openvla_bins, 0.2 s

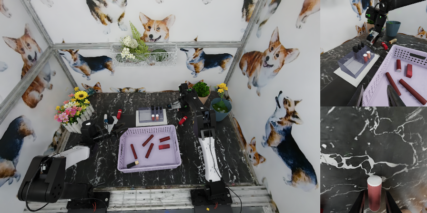R 159 18 1115, -5 39 92, -15 -91 38, 30. L -201 112 844, 82 -29 50, 56 63 -55, 35. Camera 889, 0 -64 -77

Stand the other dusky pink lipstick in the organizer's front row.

128 128 129 128 128 128 78 128 128 128 128 128 128 96
